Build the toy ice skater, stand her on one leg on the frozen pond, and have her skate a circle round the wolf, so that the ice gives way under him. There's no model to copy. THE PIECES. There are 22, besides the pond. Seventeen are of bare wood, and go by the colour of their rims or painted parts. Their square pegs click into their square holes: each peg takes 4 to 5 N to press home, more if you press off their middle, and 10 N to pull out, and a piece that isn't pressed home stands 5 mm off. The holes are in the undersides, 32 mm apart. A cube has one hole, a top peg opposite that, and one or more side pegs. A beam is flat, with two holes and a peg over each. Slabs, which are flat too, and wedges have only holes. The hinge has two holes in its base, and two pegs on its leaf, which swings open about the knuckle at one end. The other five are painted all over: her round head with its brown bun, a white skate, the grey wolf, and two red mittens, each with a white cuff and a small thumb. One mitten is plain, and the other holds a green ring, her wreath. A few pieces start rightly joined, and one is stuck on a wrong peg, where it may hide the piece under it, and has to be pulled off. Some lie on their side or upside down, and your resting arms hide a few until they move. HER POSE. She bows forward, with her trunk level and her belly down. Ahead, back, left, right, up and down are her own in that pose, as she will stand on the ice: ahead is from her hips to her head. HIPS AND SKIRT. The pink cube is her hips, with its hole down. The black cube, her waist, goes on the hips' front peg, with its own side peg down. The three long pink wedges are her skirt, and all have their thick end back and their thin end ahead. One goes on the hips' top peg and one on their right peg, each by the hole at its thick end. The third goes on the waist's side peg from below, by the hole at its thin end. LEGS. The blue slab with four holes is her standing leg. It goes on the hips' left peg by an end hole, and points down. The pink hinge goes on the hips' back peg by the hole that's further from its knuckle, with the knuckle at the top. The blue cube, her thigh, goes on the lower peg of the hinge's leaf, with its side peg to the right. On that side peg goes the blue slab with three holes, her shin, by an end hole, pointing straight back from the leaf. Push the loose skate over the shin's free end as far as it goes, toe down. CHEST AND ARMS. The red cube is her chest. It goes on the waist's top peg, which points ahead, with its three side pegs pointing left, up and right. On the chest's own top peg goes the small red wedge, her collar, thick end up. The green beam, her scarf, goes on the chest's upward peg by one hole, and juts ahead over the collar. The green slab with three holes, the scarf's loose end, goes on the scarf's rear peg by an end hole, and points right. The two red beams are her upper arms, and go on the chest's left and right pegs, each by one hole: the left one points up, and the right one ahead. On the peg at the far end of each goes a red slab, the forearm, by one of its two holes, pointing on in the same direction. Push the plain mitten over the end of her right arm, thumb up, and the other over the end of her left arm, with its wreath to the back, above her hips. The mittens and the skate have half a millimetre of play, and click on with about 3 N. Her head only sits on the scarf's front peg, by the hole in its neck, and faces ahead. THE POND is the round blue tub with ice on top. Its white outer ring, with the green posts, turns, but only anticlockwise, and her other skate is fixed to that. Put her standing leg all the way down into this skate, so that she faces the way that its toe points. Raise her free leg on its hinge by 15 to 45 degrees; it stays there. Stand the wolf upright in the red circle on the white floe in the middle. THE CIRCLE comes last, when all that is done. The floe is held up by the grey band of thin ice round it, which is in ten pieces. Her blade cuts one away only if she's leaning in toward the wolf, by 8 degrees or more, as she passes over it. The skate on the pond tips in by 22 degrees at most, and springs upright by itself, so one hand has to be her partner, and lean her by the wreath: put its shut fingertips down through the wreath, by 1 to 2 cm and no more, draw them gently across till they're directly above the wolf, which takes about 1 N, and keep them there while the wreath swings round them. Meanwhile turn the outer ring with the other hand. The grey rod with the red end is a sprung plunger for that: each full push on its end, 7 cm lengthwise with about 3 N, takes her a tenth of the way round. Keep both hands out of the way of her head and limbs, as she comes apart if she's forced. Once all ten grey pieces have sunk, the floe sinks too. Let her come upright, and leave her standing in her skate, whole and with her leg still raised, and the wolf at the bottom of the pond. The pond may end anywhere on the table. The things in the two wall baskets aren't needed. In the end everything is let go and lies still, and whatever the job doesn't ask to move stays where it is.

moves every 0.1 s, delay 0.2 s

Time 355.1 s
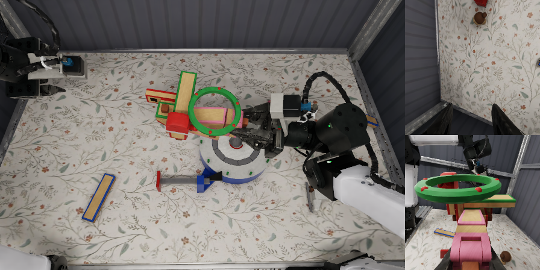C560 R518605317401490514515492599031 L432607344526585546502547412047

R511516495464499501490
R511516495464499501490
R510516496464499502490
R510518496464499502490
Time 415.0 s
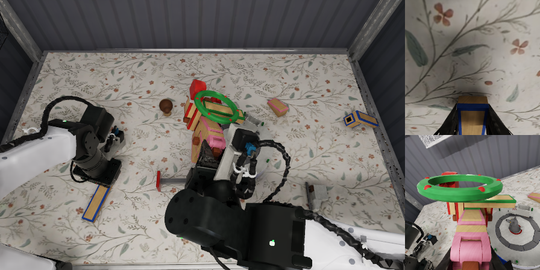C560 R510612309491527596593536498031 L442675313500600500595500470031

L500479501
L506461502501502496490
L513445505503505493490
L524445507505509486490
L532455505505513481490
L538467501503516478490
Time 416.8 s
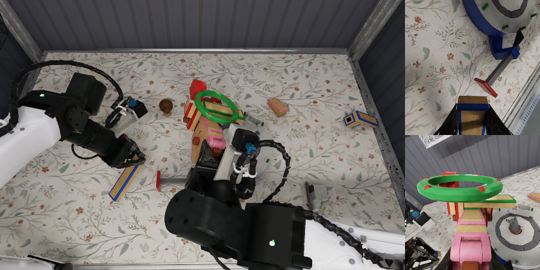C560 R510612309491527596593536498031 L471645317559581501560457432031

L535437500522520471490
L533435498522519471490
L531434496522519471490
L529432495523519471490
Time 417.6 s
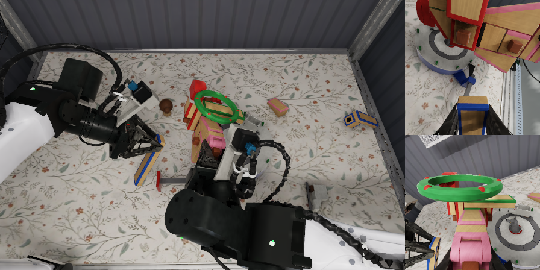C560 R510612309491527596593536498031 L485625316586552497522459411031

L523461494515510483490
L519469494511508486490
L516476493508506489490
L515479493506505490490
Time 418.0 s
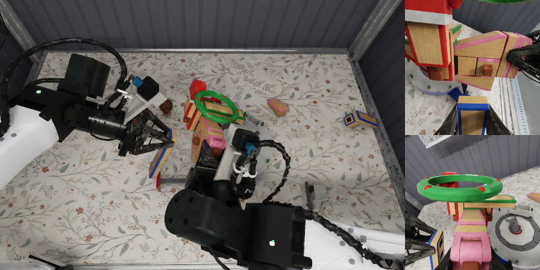C560 R510612309491527596593536498031 L491619316590543495511467406031

L513480493506504491490
L513479493506504491490
L512479494507504492490
L509479495507504492490
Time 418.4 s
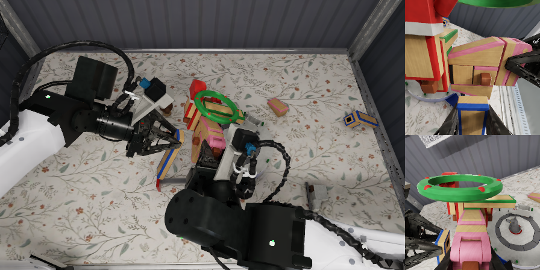C560 R510612309491527596593536498031 L495620315591541494509466406031

L506479495507503493490
L504481495506503493490
L503481495506503494490
L503480495507504494490
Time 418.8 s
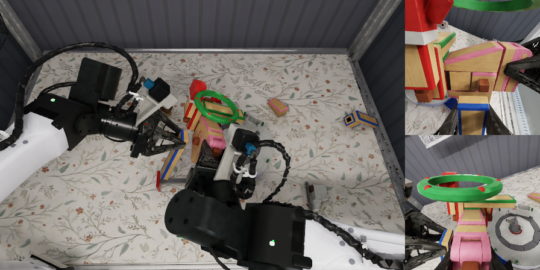C560 R510612309491527596593536498031 L496620315591540494509466406031

L503480495507504494490
L503480494507504494490
L503480495507504494490
L503480495507504494490
L503480494507504494490
L503480495507504494490
L503480495507504494490
L503480495507504494490
L503480494507504494490
L503480495507504494490
L503481495506504494490
L503482495506504494490
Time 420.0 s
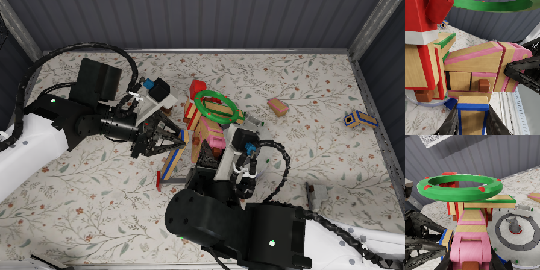C560 R510612309491527596593536498031 L496619315592540494509467406031

L503483495506504494490
L503483495506504494490
L503483495506504494490
L503483495505504494490
L503483495505504494490
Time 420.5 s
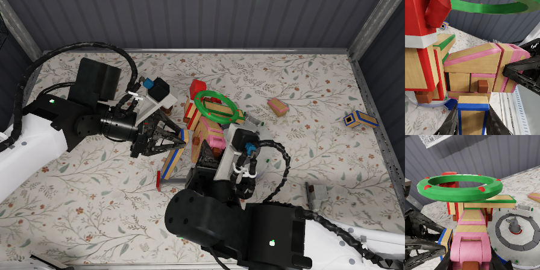C560 R510612309491527596593536498031 L497619315592540495509467406031

L503483495505504494490
L503483495505504494490
L502483495505504494490
L503484495505504495490
L502485495505503495490
L502487496504503496490
L502487496504503496490
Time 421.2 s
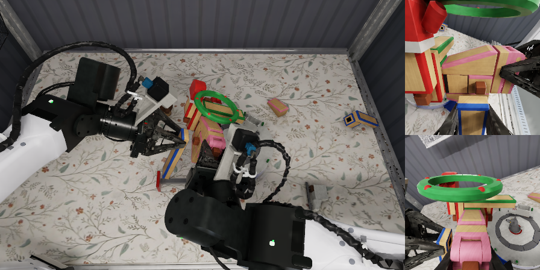C560 R510612309491527596593536498031 L497618314592538494507468406031

L502489497504502496490
L502489497504502496490
L502489497503502497490
L501491496503502497490
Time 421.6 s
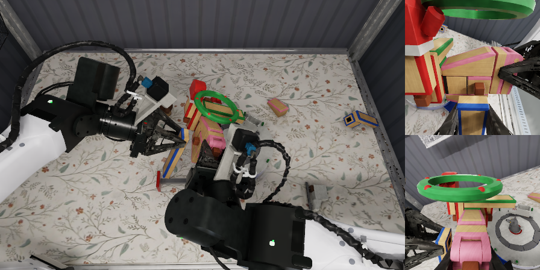C560 R510612309491527596593536498031 L497617314592538495507469405031

L501492496502502497490
L501492496502502497490
L501492496502502497490
L501492496502502497490
L501492496502502497490
L501492496502502497490
L501493496502502497490
L501495497
L501498499
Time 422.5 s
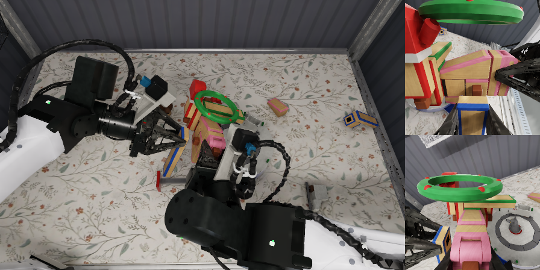C560 R510612309491527596593536498031 L497615314593536494505471404031

hold
hold
hold
L502502500
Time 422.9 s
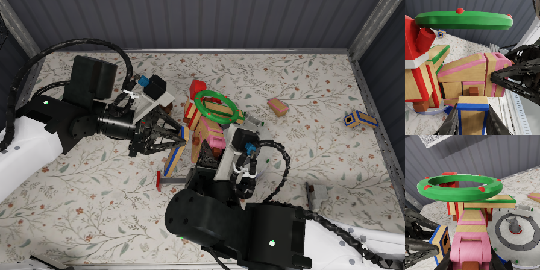C560 R510612309491527596593536498031 L497614314594535494505472404031

L503502500
L503503500
L503503500
L503504500499499501490
L504504501
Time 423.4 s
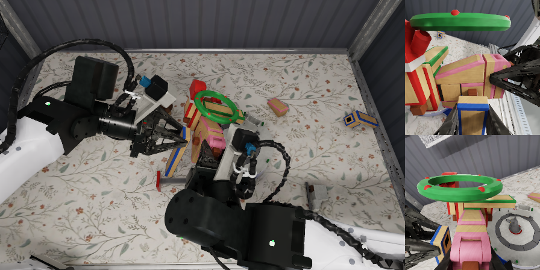C560 R510612309491527596593536498031 L498614313594534494504472404031

L503504501
L503504503
L501504503499498502490
L500504504500498502490
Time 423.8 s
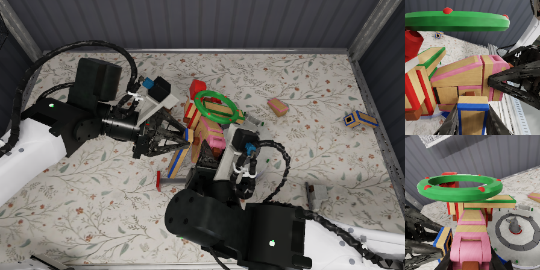C560 R510612309491527596593536498031 L499615312594534492503471404031

L500504504500497502490
L500504504500497502490
L500504504500497503490
L499504504500498503490
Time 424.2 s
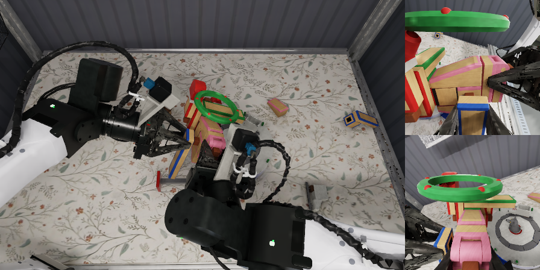C560 R510612309491527596593536498031 L500615312594534492502471404031

L499503504500498503490
L499503504500497503490
L498503505500497503490
L498503505500497503490
L498503504500497503490
L498503504500497503490
L498503505500497503490
L498503505500497503490
L498503504500497503490
L498503505500497503490
L498503505500497503490
L498503505500497503490
L498503505500497503490
L498503504500497503490
L499503504500498502490
L499502503
L499502503
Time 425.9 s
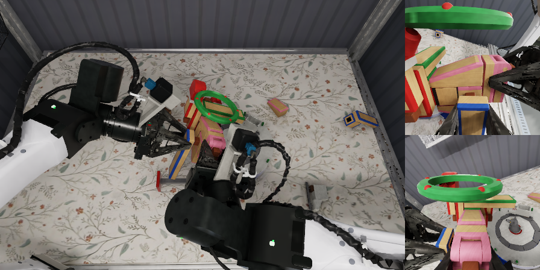C560 R510612309491527596593536498031 L500615312594535493503471404031

L499502503
L499502502
L500502502
L500501502
L499502502
L499502503
L499502503
L499502502
L499502502
L500502502
L500502502
L499501502
L499502503
L499502503
L500502502
L500502502
L500502502
L499502503
L499502503
L499502502
L500501502
L500501502
L500502502
L499501502
L499501502
L499501502
L500501502
L500501502
L500501502
L500501502499498501490
L500501502
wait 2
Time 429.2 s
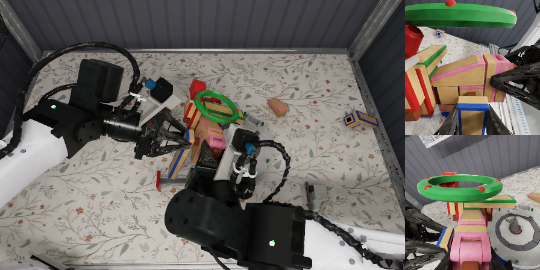C560 R510612309491527596593536498031 L500615313593535494505471405031

hold
hold
hold
hold
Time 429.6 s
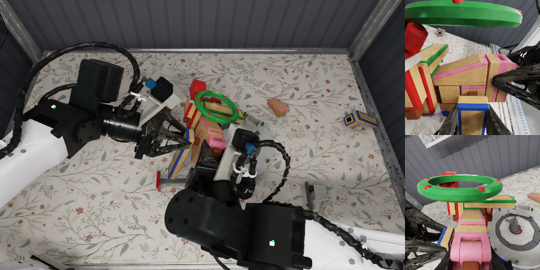C560 R510612309491527596593536498031 L499616313593536494506470405031

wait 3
L501499499
hold
hold
L501500498
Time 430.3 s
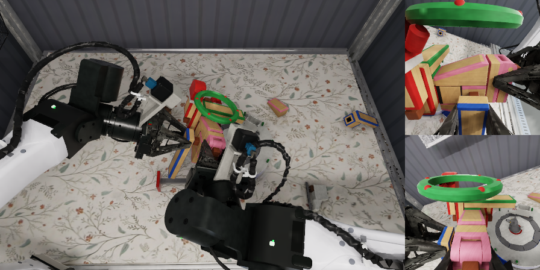C560 R510612309491527596593536498031 L500615313593536495506470405031

L501501498
L501501498
L500502498
L500502498
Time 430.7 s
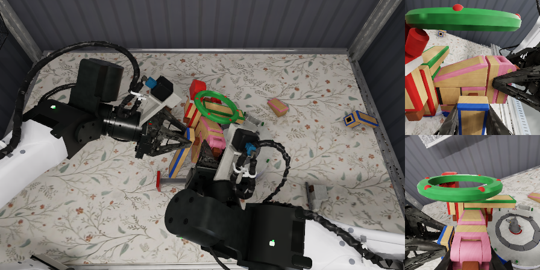C560 R510612309491527596593536498031 L500615313593536495506471405031

L500502498
L500502498
L500502498
L500502498
L500502498
L500502498
L500502499
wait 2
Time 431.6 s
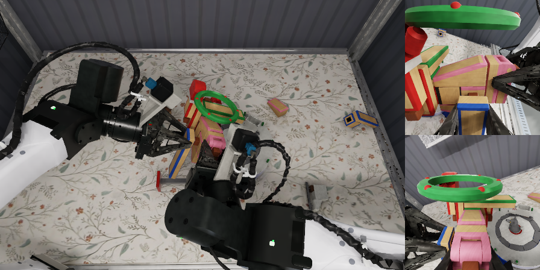C560 R510612309491527596593536498031 L500615313593536495506471405031

hold
L501501500500499500490
L503502500
L504502499
L504500500
L503499500
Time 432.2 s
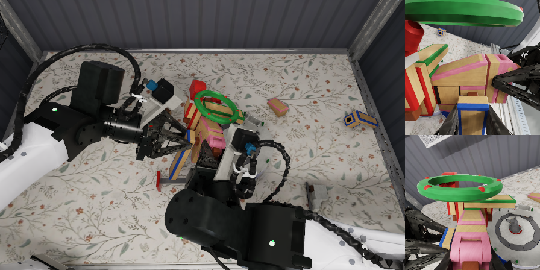C560 R510612309491527596593536498031 L500616313593536495507470405031

L503499501
L502500500
L502500500
hold
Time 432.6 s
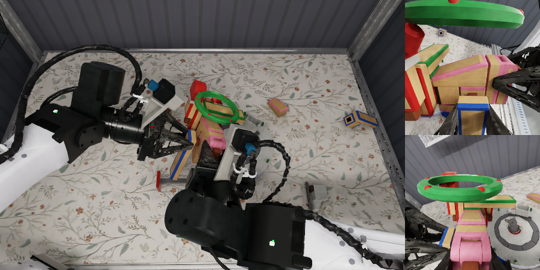C560 R510612309491528596594535498031 L501616313593536496507470405031

hold
hold
hold
hold
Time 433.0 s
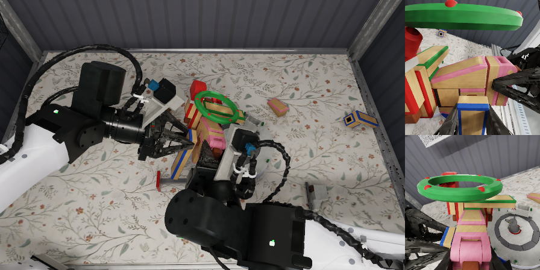C560 R510612309491527596593536498031 L501616313593536496507471405031

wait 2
R496500499499499502490 L503502500499500501490
R492500497498497503490 L505502501498499501490
R485495495498495508490 L507504499498500501490
R478491494497493513490 L507505498497501500490
R471486492497491518490 L508507497498503500490
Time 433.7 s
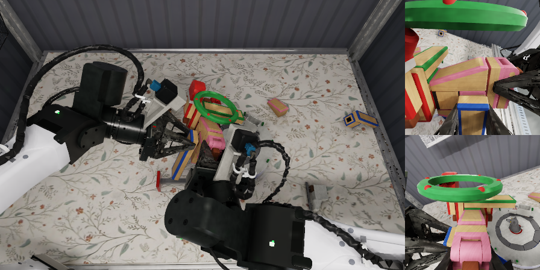C560 R510612309491527596593536499031 L502616313593536496508470405031

R464481490496489523490 L509508495498504500490
R466481490497490522490 L509507496498504500490
R468481491497490521490 L510508496498504500490
R468481491497490520490 L511508496498504500490
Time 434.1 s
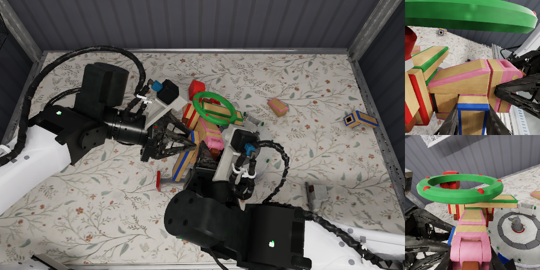C560 R509612309489528595593538499031 L502616312593537496508469405031

R468481491497490520490 L511508496498504500490
R468481491497490520490 L512508496498504500490
R468481491497490520490 L512509496498504500490
R475486493498492515490 L510507498499503500490
R481490495498494511490 L508505499499502500490
R485493496498495508490 L507504500
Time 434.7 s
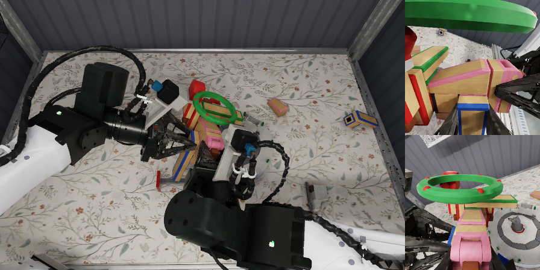C560 R509612309490528596593538499031 L502616312593537496508469405031

R489495497498496506490 L507503500500501500490
R489496497498496506490 L506503500
R492497498498497504490 L506502501
R494498498499498502490 L505501502
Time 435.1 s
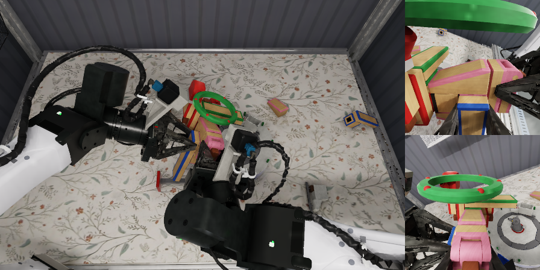C560 R509612309490528596593537499031 L502616312593537497509469405031

R496500499499499501490 L504501502501501499490
R499501500499499499490 L503500503
R501502500499500497490 L503499503502500499490
R503503500499500497490 L502499503
R503503501499500497490 L502499503
R502502500 L502498503
R502502501 L502498503
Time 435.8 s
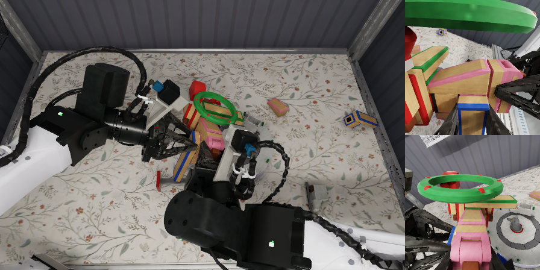C560 R509612309490528596593537499031 L502617312593537497509469405031

R502502500 L502498503
R502502500 L502498503
R502502501 L502498503
R502502501 L502498503
R502503500 L502498503
R502503500 L502499503
R501503500 L501499503
R501503500 L501499503
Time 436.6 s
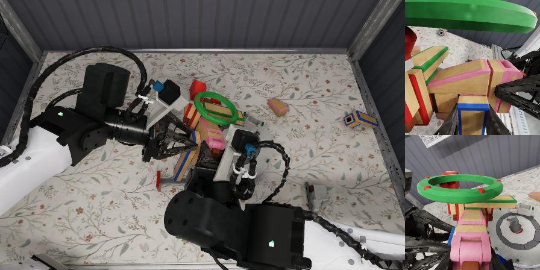C560 R510612309491527596593537498031 L503616313593536497509470405031

R501503500 L501499503
R501503500 L501499503
R501503500 L501499502
R501503500 L501499503
R501503500 L501499503
R500503500 L500499502
R500503499 L500499502
R500503499 L500499502
R500503499 L500499502
R500503500 L500499502
R500503500 L500499502
R500503499 L500499502
R500503499 L500499502
R500503499 L500499502
R500503499
R499502499
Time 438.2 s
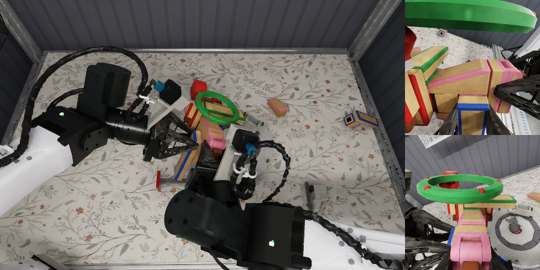C560 R510612309491527596593536498031 L503617313593536497508470405031

R499502499
R499502499
R500506499498499497490 L501492497501502498490
R501510500497499496490 L503486494503504496490
R501509500498499496517 L503486494503504496490
R501509500498499496517 L502487495503504496490
R500509499498499496515 L502487495503504496490
R500509499498499496500 L502487495503504496490
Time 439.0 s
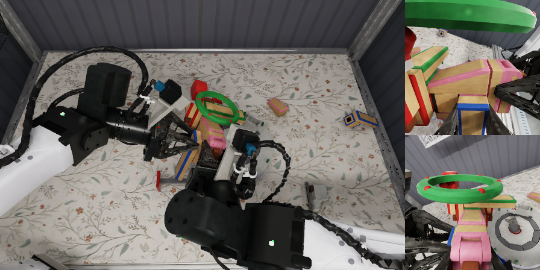C560 R510612309492527596593536498046 L503617313593536497508470405031

R500509499498499496500 L502486495503504496490
R500509499498499496500 L502486495503504496490
R500509490497499496500 L502486495503504496490
R500508481496499496500 L502486495503504496490
R500504473496500497500 L501484505503500498490
R503497471 L501482516502496500490
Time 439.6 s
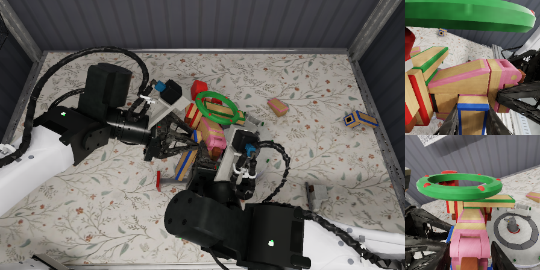C560 R510614307491530595594533498046 L503617313593536497508470405031

R510494475500503499521 L499483531501491504490
R515492479502505498521 L497488540499486507490
R516492485503505497512 L494495540498484509490
R522495501501508496500 L482497539497480511490
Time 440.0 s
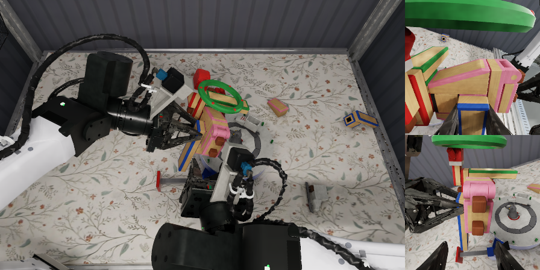C560 R508613298489533594594535499066 L505611319593536500511472405031

R529499515499511494500 L474495538496477513490
R525500517500510495500 L475494530497480511490
R527502524498511495500 L467494516498481511490
R528506527495511495500 L460498502497483511490
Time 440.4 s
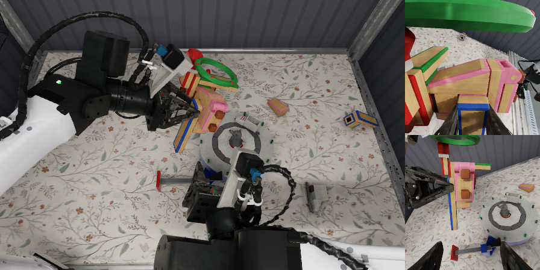C560 R514612299497535594594532492067 L501609330588544515530472409031

R532509533493513494500 L452497493497482511490
R533511532491512494500 L450490486499483510490
R532512530490510494500 L453489481501484510490
R531512529489510495500 L455496478499486510490
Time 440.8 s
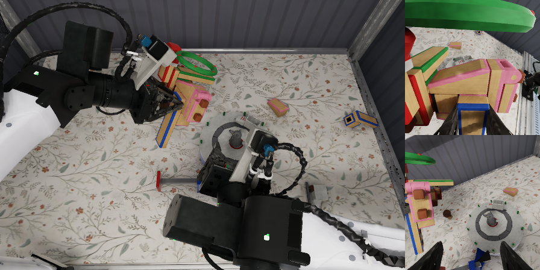C560 R523614309511539592593529476067 L490608332581553526545472415031

R522509520491506496500 L467505483498489509490
R518509521491507498500 L471510486497491509490
R516510526490508498500 L475511488497492508490
R517510530489510498500 L475510488498492508490
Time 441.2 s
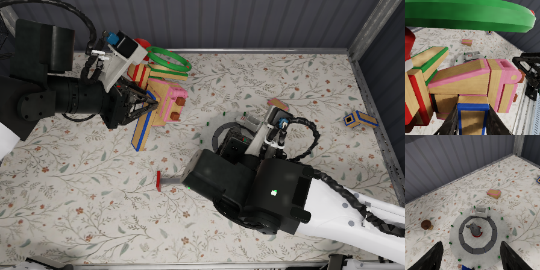C560 R532617317522546586590524464067 L481604328575556534555475420031

R520514532488511498500 L480506490500493506490
R521515531487511499500 L486504492501496505490
R522515528487511500500 L490504494501497504490
R525516527486511500500 L491505496501497504490
